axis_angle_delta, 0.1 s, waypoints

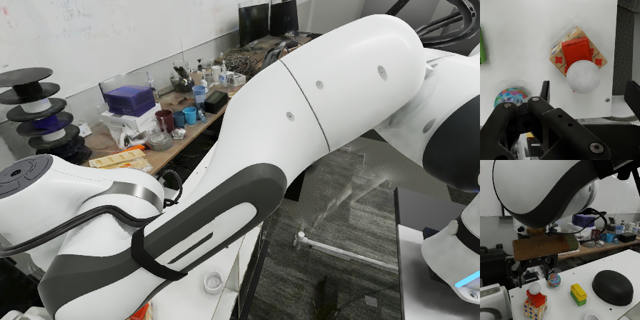R 655 417 123, 2 0 -100, 0 100 0, 78. Camera 356 477 633, 33 -70 -63, -90 -43 0

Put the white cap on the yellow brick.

position: -4.6 -4.7 1.7; rotation: 0.17 0.98 -0.07 1.6; gripper: 8.1
